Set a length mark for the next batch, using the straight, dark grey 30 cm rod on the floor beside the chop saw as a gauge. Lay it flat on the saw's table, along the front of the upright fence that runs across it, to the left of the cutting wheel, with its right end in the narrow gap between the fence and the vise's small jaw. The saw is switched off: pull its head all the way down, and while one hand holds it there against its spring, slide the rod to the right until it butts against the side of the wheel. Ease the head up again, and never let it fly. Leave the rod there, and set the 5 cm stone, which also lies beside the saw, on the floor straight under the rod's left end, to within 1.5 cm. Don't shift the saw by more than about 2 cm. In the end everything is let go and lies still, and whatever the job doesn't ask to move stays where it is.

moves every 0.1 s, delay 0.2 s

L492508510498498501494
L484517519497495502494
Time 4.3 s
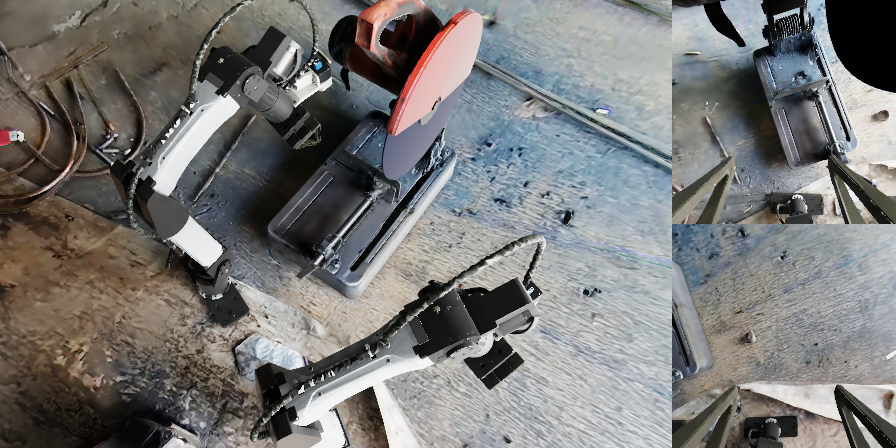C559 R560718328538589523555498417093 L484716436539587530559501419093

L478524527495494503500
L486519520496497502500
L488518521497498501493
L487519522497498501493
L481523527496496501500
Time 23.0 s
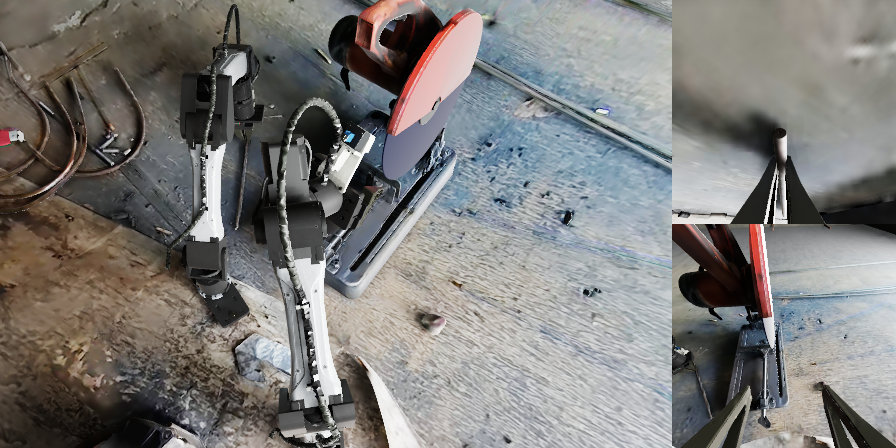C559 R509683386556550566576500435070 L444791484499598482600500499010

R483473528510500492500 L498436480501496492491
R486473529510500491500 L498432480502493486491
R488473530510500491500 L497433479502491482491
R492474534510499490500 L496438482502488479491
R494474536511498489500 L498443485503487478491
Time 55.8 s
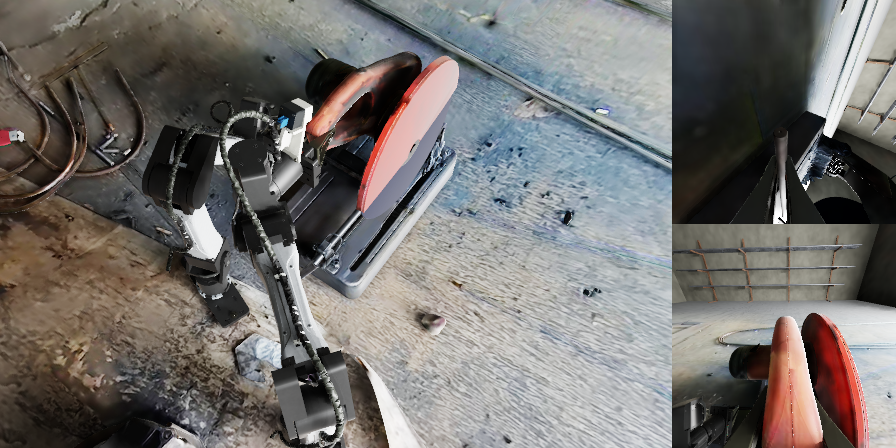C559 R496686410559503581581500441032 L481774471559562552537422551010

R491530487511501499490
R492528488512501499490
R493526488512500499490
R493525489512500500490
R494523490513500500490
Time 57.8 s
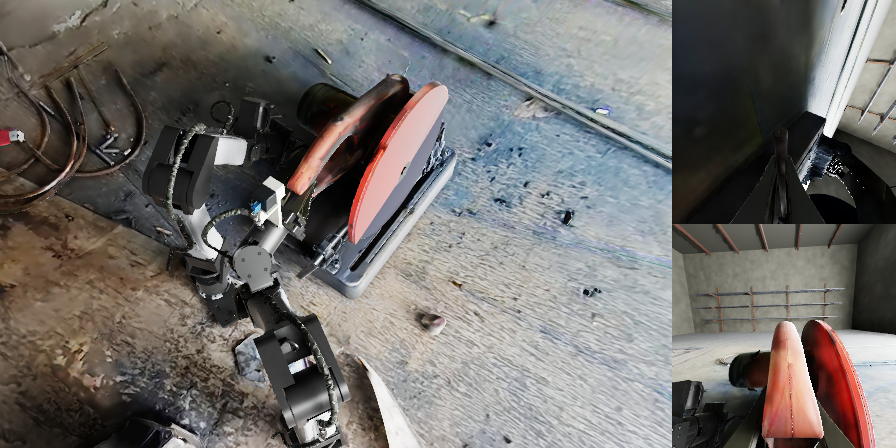C559 R489705399557472577581502441032 L481774471559562552537422551010

R497514494505498507490
R497514494505498507490
R497514494505497507490
R497514494505497507490
R497514494505498507490
R497514494505498507490
R497514494505498507490
R497514494505497507490
R497514494505498507490
R497515493505497507490
R496517493505497507490
R496518493505498507490
R496518492505498507490
R496518492505498507490
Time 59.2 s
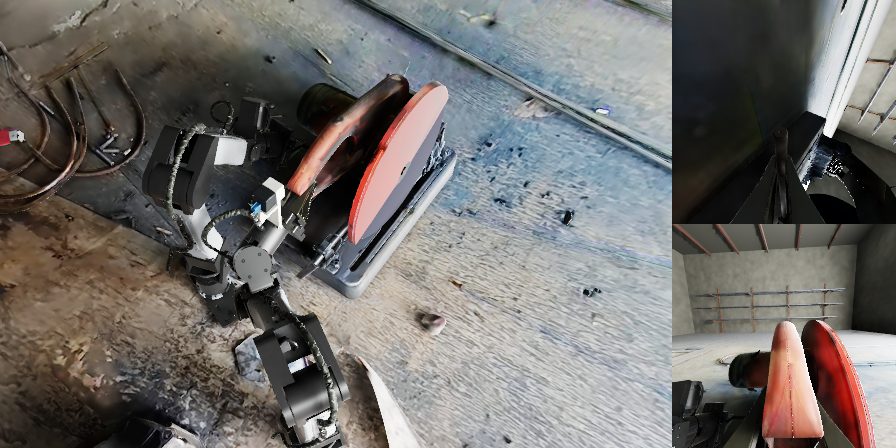C559 R488706399557472577581502441032 L481774471559562552537422551010

R496517493505498507490
R496517493505498507490
R496517493505498507490
R496517493505498507490
R497516493505498507490
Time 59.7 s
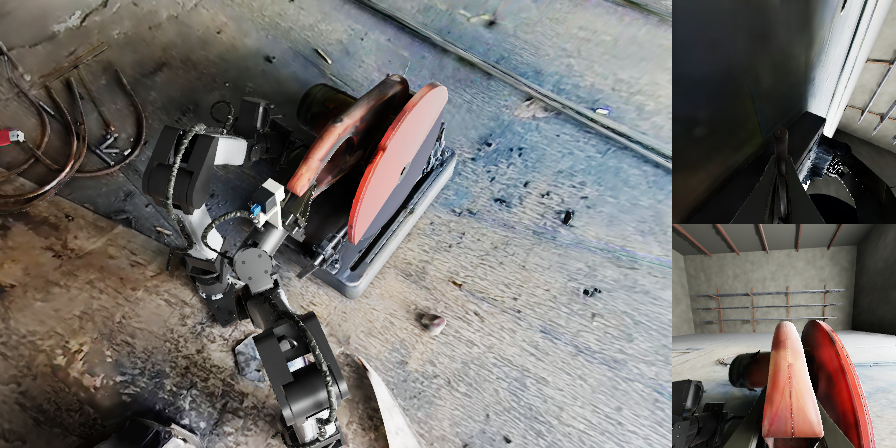C559 R488706399557471577581502441032 L481774471559562552537422551010

R497516493505497507490
R497516493505497507490
R496516493504498507490
R497516493505498507490
R497516493504498507490
R497516493504498507490
R497516493505498507490
R496517493504498507490 L501498499
R495518492504498507490 L501496498500502500491
R496518492504498507490 L504496496
R496518492504498507490 L507496494
R496518492504498507490 L511495491
R496518492504498507490 L513496489
R496518492504498507490 L513496489
R496518492504498507490 L510496491
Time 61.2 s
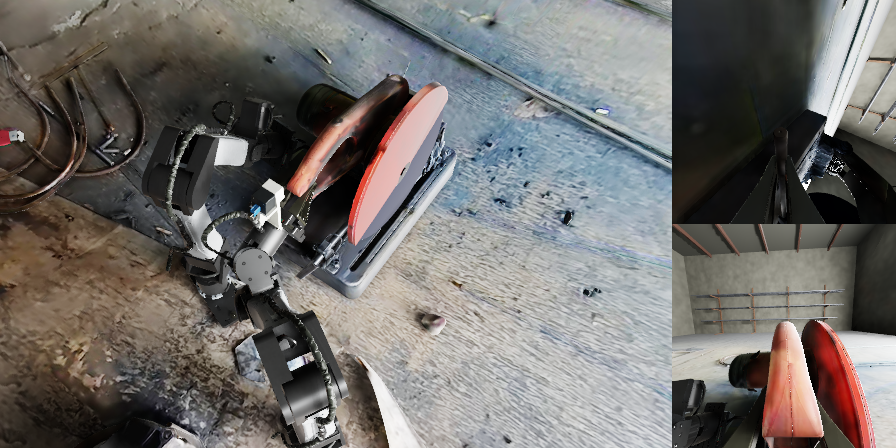C559 R488706399557471577581502441032 L483774470560563550538423551010

R496518492504498507490 L507496493
R496518492504498507490 L506496494
R496517492504498507490 L506496494
R496518492504498507490 L507496494
R496517492504498507490 L508497494
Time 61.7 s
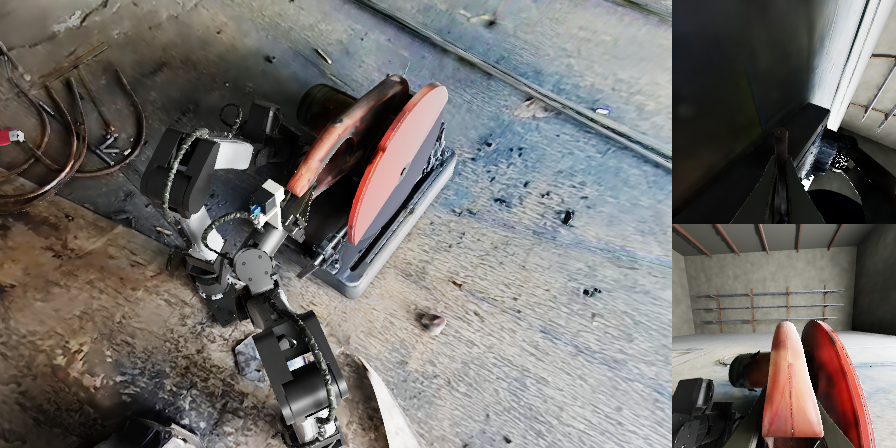C559 R488706399557471577581502441032 L486774467559563550539423551010

R496517492504498507490 L509497494501500499490
R496517492504498507490 L510498494
R496517492504498507490 L510499494501500499491
R496517492504498507490 L510499494
R496517492504498507490 L510499494
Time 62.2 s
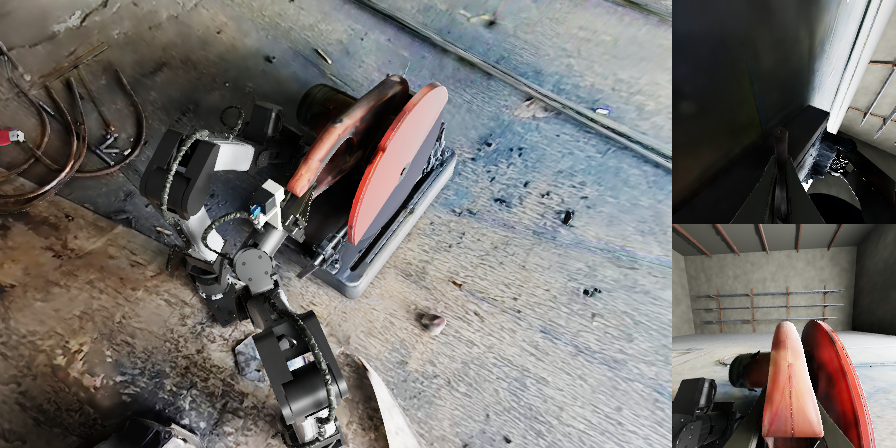C559 R488706399557471577581502441032 L486774468557564552537424553010

R496517492504498507490 L509499493
R496518492504498507490 L509499493500502498491
R496517492504498507490 L509499493500502498491
R496517492504498507490 L509499493500503498491
R496517492504498507490 L509499493500503498491
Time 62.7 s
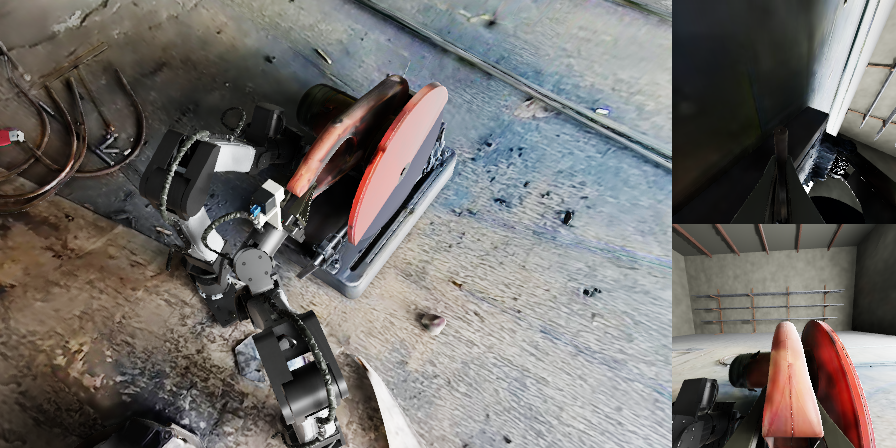C559 R488706399557471577581502441033 L486774468555563554537423552010

R496517492504498507490 L509499494499504498491
R496517492504498507490 L509499494499504498491
R496517492504498507490 L509499493499504498491
R496517492504498507490 L509499493499504498491
R496517492504498507490 L508499494499504498491
R496517492504498507490 L508499494499504498491
R496517492504498507490 L508499494499504498491
R496517492504498507490 L509499493499504498528
R496517492504498507490 L509499494499504497528
R496517492504498507490 L507499495499504498522
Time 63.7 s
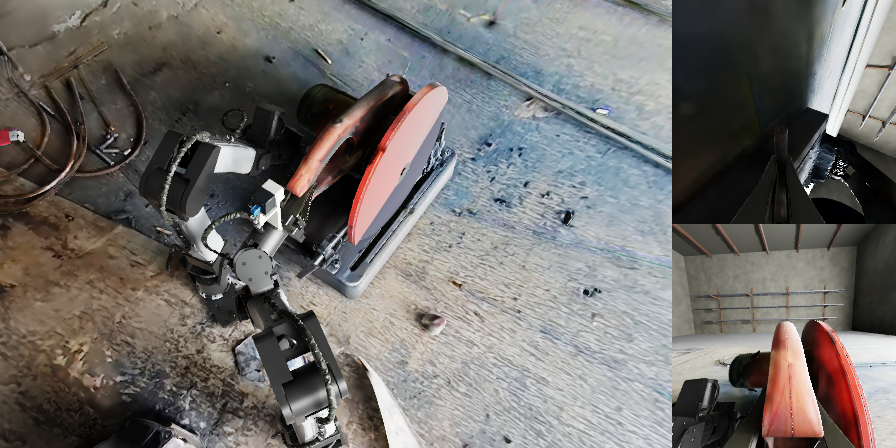C559 R488706399557471577581502441032 L487774467556563554537423552014

R496517492504498507490 L493501504
R496517492504498507490 L489502507501496502500
R496517492504498507490 L489502507501496502500
R496517492504498507490 L492502505501497502500
R496517492504498507490 L494501504501498502500
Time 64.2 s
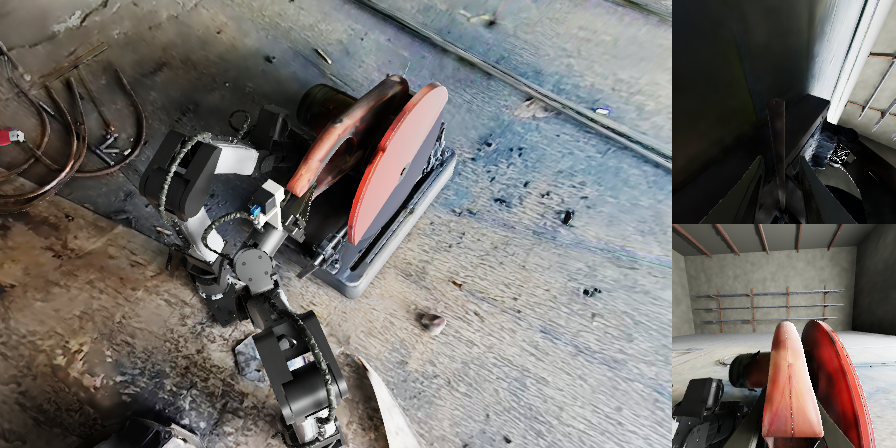C559 R488706399557471577581502441032 L491773464561562550536423552036

R496517492504498507490 L497501502
R497516494503498506490 L498501501
R498514495503499505490
R500511497502499504490 L492495499
R501507499501500503490 L484490498
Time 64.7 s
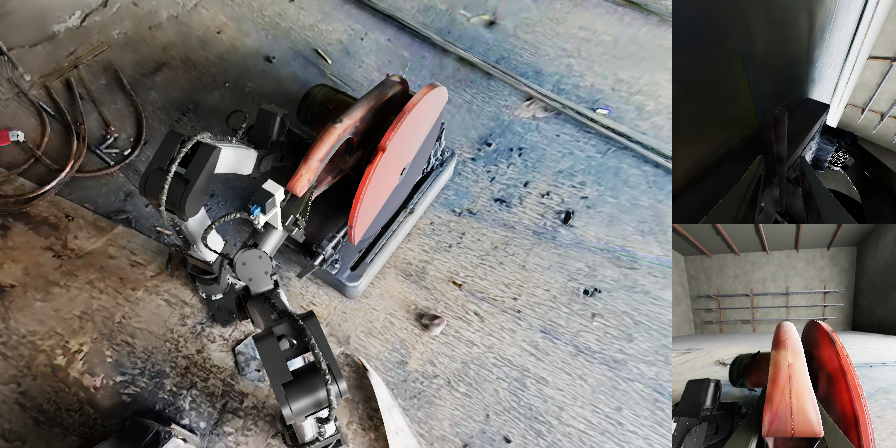C559 R488706399557471577581502441032 L490774465560562551537423552036

R502503501500500502490 L477486497500501500509
R504500503499500501490 L475484495499502500509
R505497505498501500490 L477487491498504500510
R505496506498501499490 L480489489497505500505
R506493508 L485488485496505502505
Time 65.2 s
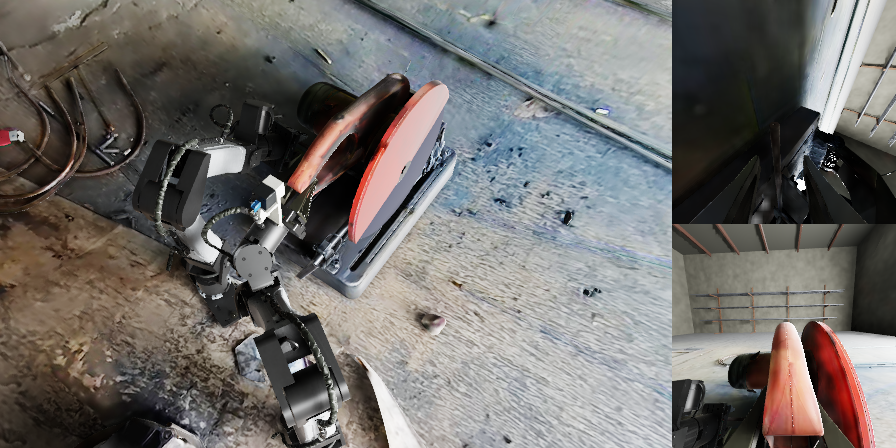C559 R489703400557472577581501441032 L480769467557561555535421551047

R507491509 L490487482494505504500
R509487511 L494485478493505506500
R509483513498500500490 L495484477493504507500
R510476517 L493487475492502508505
R512472520 L492491473491501510505
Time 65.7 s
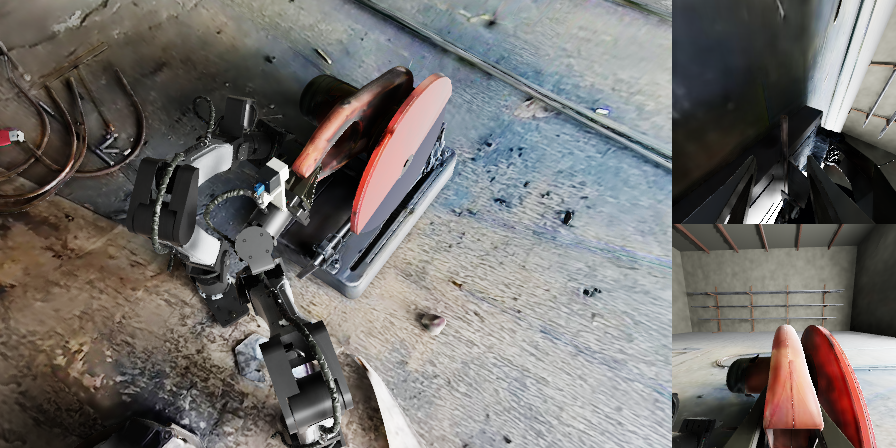C559 R491697403558473577580500440032 L474765463555566552540425552051

R514469524 L492492473491501511500
R516467526499499499490 L493492473491501511500
R512477520 L495494479493501508500
R512477522 L494494480493501508500
R514475523 L493493479493501508500
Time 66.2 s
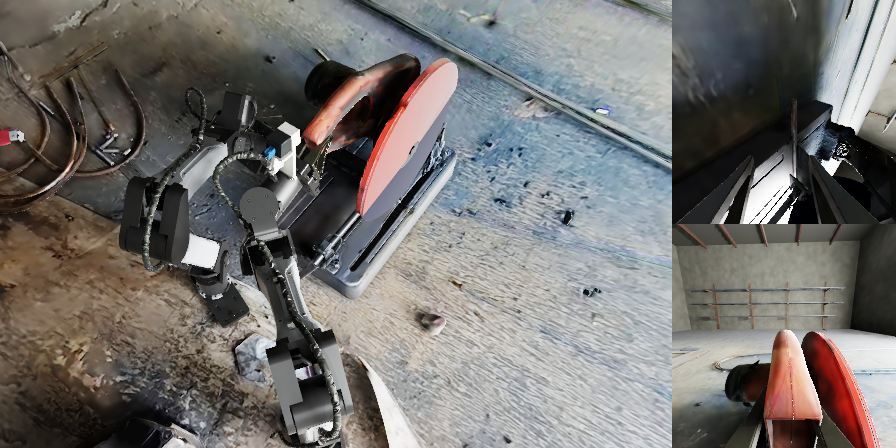C559 R497684411558476578580500440032 L471760454547575546549434557055

R514475523 L495491482494501507500
R516473527501499498490 L495489481495501507506
R517472528 L494490479494501508506
R516475527 L495491481494501508500
R517474529501499498490 L494490480494500508500
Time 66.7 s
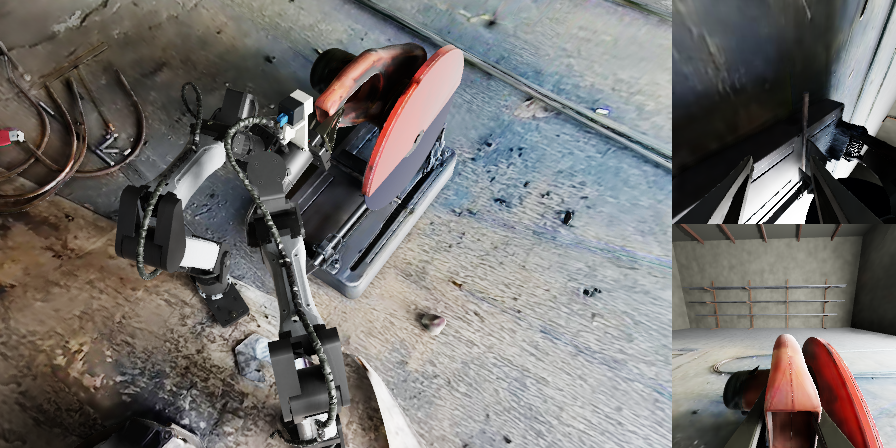C559 R502675418559479578580500440032 L468758449541582541554442561061

R518473531 L493490478494500509500
R516476528 L494491480494500507500
R518476530502499497490 L492490479494499508500
R519475531502499497490 L491490477493499509500
R521473535502499497490 L493492480494499507500
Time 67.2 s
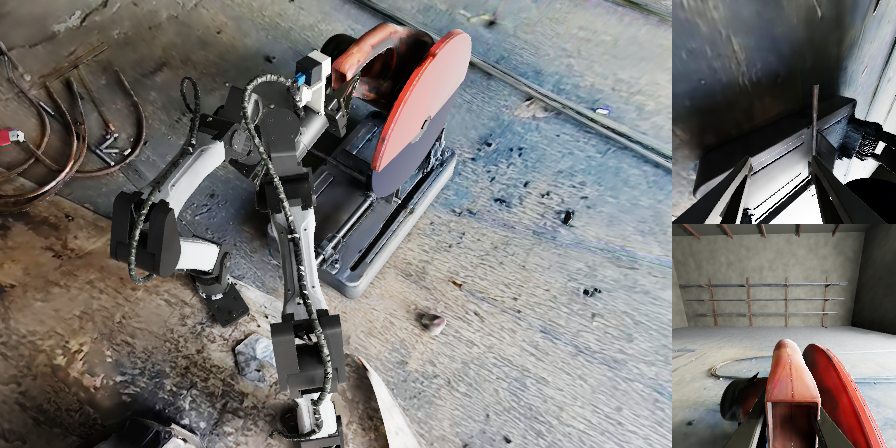C559 R508666427559481578580500440032 L466756443533587537560450563061

R522473536502499497490 L494493486495498505500
R520477533503499497490 L495496490496498503500
R517480529503499496490 L498497493497498502500
R514484525503498496490 L500496495
R512486522504498496490 L500496496
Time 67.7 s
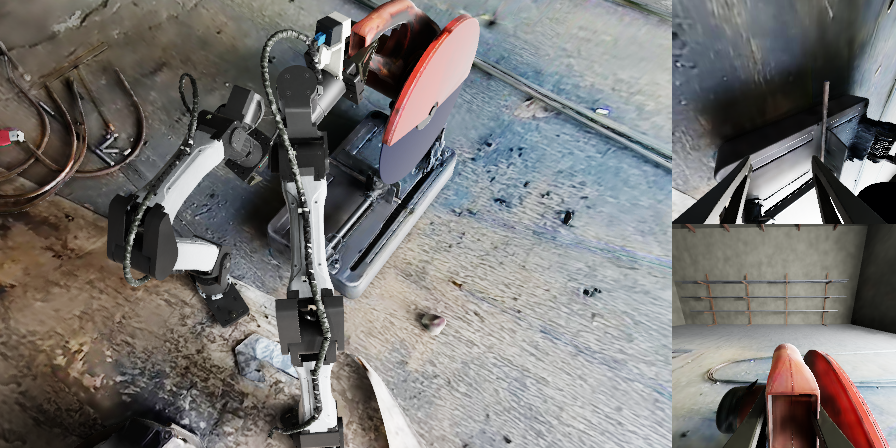C559 R515658437560484578579500439032 L464755440528590534563456564061

R509489518504498495490 L500496497
R506491514505498495490 L500498498
R505493512505499495538
R504493511505499495538
R504492511505498495533
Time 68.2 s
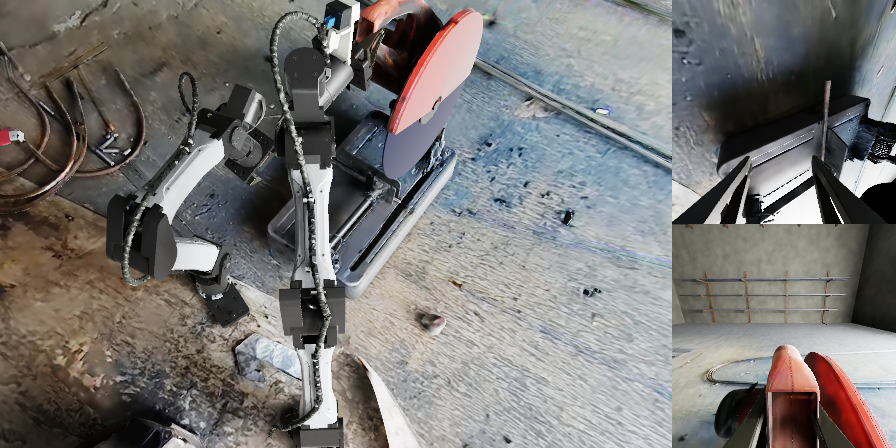C559 R517656440560486578579499439037 L464753438527591533562458566061

R500481505508496495500
R497469497511496495500
R495463493513496496500
R495466493512496497500
R487480483507497500500
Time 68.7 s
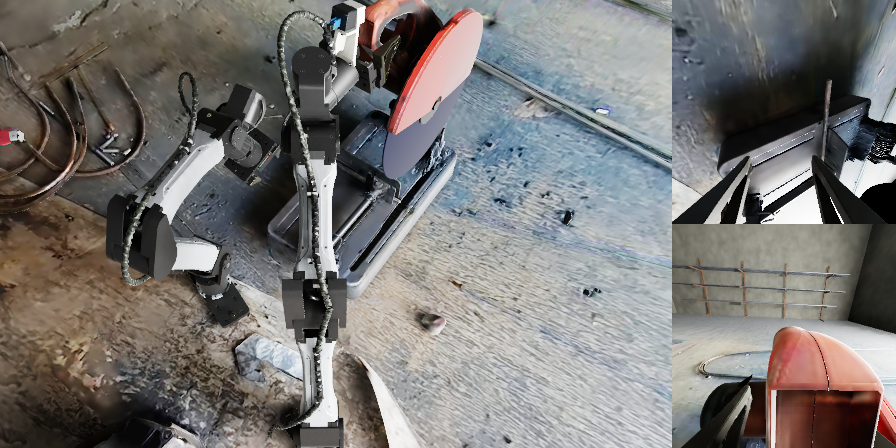C559 R520662444561489578578495438070 L464753438527591533562458566061

R480494474500499503500
R475503464495500506500
R471499454495501509500
R475499452495502510506
R483505457494504510506
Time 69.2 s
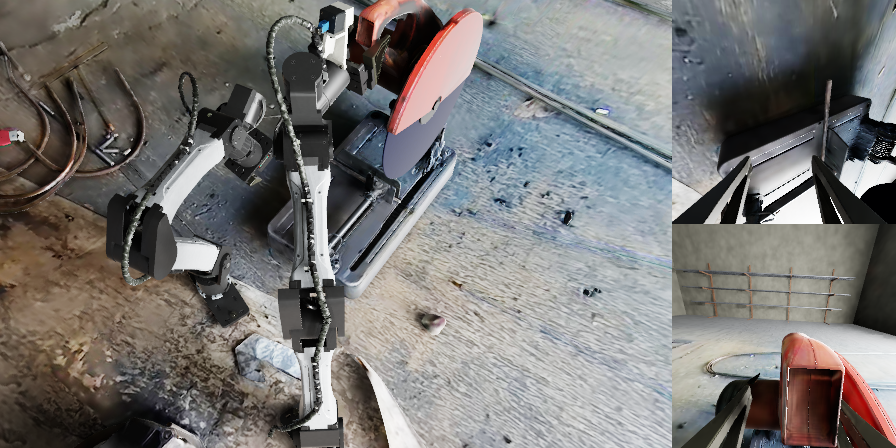C559 R511660438557490581581494442070 L464753438527591532562458566061

R489513466492504509500
R495517478493505507500
R496518482493504506500
R496515482494504506500
R495510480495503505500
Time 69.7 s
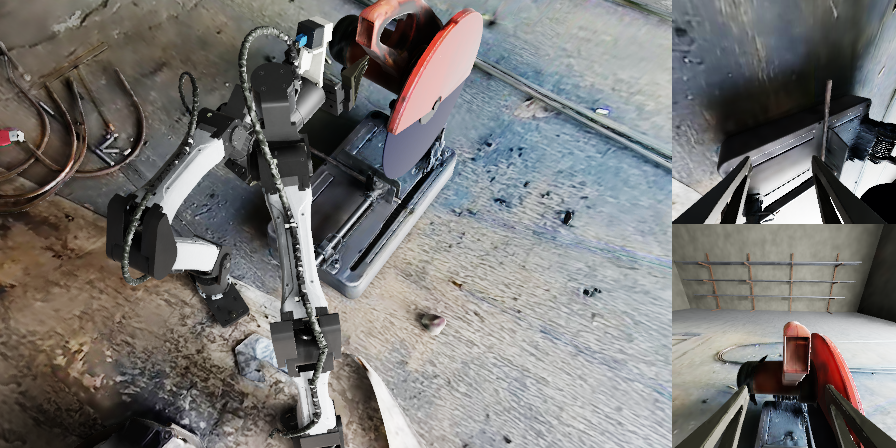C559 R505660428558499581581497442075 L464753438527591532562458566061

R496505478497503505500
R497501478498504505500
R498501479499504505500
R498502481499504504500
R498499480500503504500
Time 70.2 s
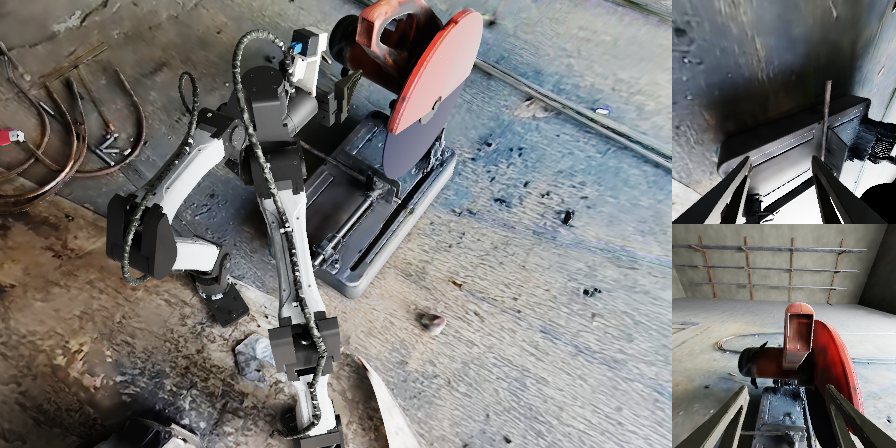C559 R502665425558507581581495442075 L464753439527591533562458566061

R500496481501503504500
R501495483501503503500
R503496486502504503500
R503495487502504502500
R502494488503503502500
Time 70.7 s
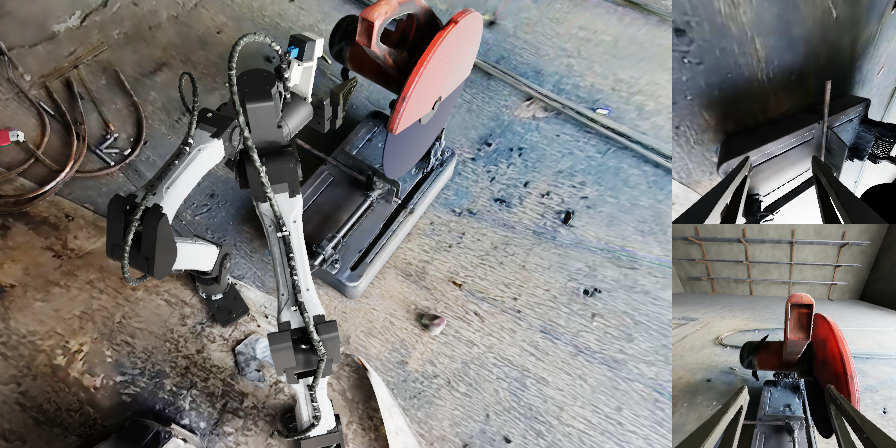C559 R501666423558510581581495442075 L464753439527591533562458566061

R502494488502503502500
R502495489502503502500
R502497492
R502500497
R501502500
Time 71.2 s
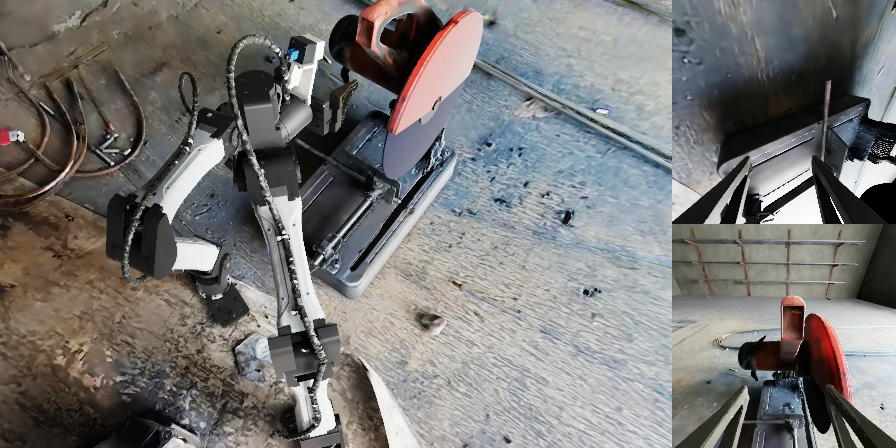C559 R501664420560509579580498440075 L464753439527591533562458566061

R500503502
R499503502
R499502502
R499502502
R499502502
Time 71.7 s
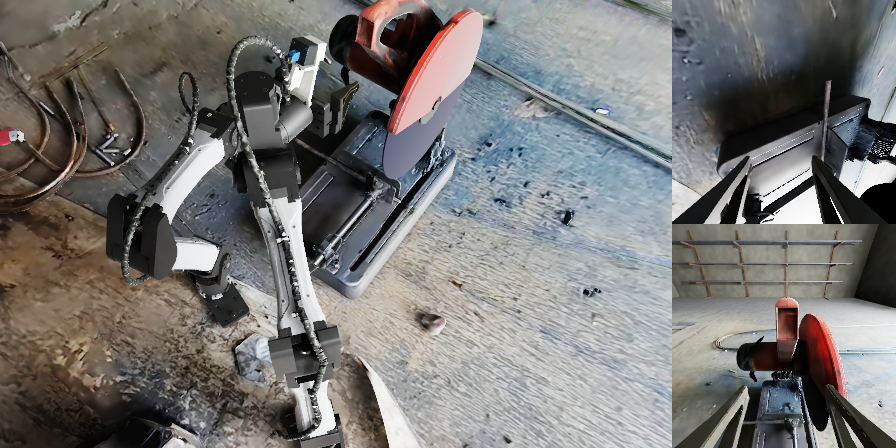C559 R502664419561510579579499439075 L464753439527591533562458566061

R499502502
R499502502
R499502502
R490506491496499503505
R481510479493498506505
R482509478493498506500
R488504467493499507500
R495502458493501507500
R497499453494502507500
R501497448494501507500 L509496494500504500505
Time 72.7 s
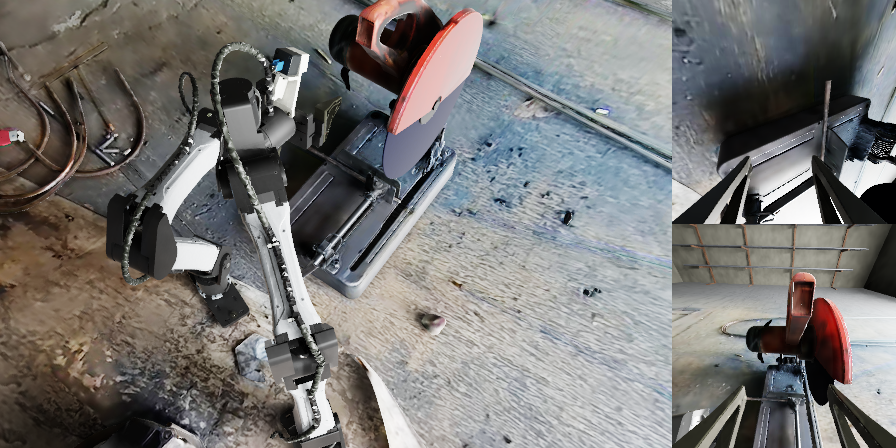C559 R494670413556522580582497443080 L464753439527591533562458566061

R509498446494502506500 L517492488499508501505
R514501445493502505500 L524488483499511502500
R519503447494501505500 L523488478498511503500
R521505449494500504500 L521490474497511504500
R523509453494499504500 L519491472497511505500
